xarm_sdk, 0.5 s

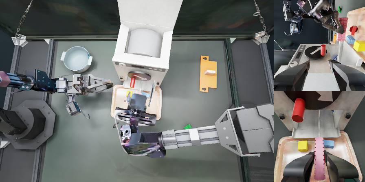R 91 4 69, 70 -11 -71, -16 -99 0, 18. L 148 115 141, 4 -100 0, 1 0 -100, 39. Camera -5 0 703, 22 2 -98, 1 -100 -1
right.set_servo_cartesian([91.4, 4.3, 69.3, -180.0, -44.8, -9.4])
right.set_gripper_position(273)
left.set_servo_cartesian([148.4, 114.7, 140.6, -90.0, 0.8, -178.0])
left.set_gripper_position(605)

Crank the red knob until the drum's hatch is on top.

right.set_servo_cartesian([98.2, -0.1, 72.6, -180.4, -44.8, -9.4])
right.set_gripper_position(0)
left.set_servo_cartesian([148.4, 114.8, 140.6, -90.0, 0.9, -178.0])
left.set_gripper_position(614)
